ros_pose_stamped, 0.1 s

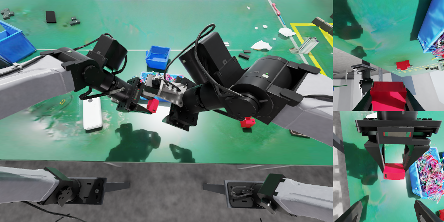R 221 -9 192, 22 56 -80, 97 -21 12, 78. L 253 53 138, -7 -69 -72, 96 -24 14, 42. Camera 33 -9 561, 43 1 -90, 2 -100 -1
right_pose: {position: {x: 0.2208, y: -0.0093, z: 0.1924}, orientation: {x: -0.726, y: -0.610, z: -0.279, w: 0.154}}
right_gripper: {position: 0.0775}
left_pose: {position: {x: 0.2534, y: 0.0529, z: 0.1382}, orientation: {x: 0.749, y: 0.548, z: -0.248, w: 0.277}}
left_gripper: {position: 0.0417}

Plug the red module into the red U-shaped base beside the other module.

right_pose: {position: {x: 0.2302, y: -0.0084, z: 0.1975}, orientation: {x: -0.726, y: -0.600, z: -0.305, w: 0.141}}
right_gripper: {position: 0.0771}
left_pose: {position: {x: 0.2534, y: 0.0529, z: 0.1383}, orientation: {x: 0.749, y: 0.548, z: -0.248, w: 0.278}}
left_gripper: {position: 0.0316}
